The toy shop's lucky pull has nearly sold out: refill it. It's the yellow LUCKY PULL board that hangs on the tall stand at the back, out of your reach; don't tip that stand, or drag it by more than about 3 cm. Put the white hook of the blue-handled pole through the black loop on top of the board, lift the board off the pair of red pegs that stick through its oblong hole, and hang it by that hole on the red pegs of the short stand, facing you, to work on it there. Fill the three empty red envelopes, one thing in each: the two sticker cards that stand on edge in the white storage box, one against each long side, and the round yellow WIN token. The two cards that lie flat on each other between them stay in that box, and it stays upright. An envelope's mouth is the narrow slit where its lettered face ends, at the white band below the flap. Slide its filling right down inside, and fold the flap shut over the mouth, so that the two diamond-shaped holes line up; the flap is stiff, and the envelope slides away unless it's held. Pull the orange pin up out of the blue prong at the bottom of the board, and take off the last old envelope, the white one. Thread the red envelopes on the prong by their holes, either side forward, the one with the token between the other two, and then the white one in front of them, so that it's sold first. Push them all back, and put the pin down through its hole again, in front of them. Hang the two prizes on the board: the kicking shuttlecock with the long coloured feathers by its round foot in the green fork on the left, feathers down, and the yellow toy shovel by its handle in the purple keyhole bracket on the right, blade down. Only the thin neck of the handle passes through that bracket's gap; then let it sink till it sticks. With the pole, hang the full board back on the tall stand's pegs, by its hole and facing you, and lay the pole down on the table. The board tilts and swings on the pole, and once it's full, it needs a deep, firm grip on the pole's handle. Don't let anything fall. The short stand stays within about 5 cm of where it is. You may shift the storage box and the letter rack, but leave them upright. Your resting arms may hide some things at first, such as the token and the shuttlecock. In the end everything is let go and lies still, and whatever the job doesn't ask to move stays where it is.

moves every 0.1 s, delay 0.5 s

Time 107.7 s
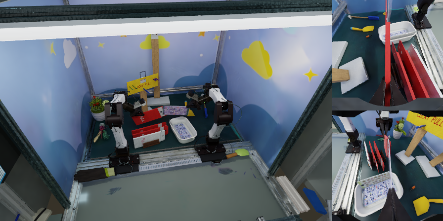C539 R538705516416554506500489599001 L460721511576564513512506401009

R499506501
R500505501
R501504500
R501502500
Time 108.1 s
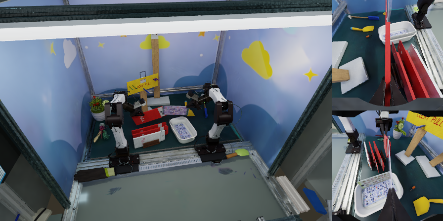C539 R538705516416554506500489599001 L460721511576564513512506401009

hold
hold
hold
hold
